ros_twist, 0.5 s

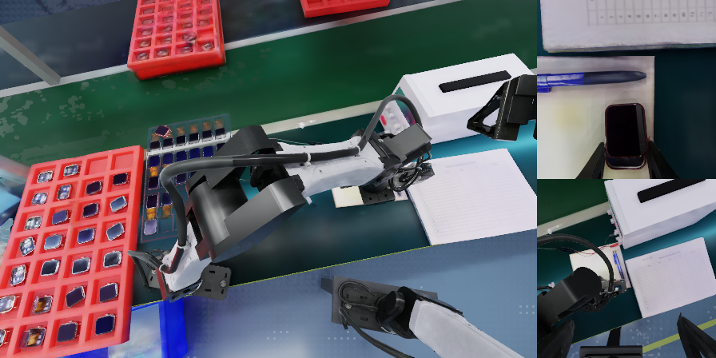R 272 -277 297, 47 -1 -88, -1 -100 1, 92. L 273 -207 7, 8 -40 -91, -97 -24 2, 36. Camera 57 3 547, 37 12 -92, 15 -99 -7

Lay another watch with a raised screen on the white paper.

right_twist: {linear: {x: 0.000, y: 0.000, z: 0.000}, angular: {x: 0.00, y: 0.00, z: 0.00}}
right_gripper: {position: 0.092}
left_twist: {linear: {x: 0.004, y: -0.006, z: 0.085}, angular: {x: -0.04, y: -0.04, z: -0.01}}
left_gripper: {position: 0.047}
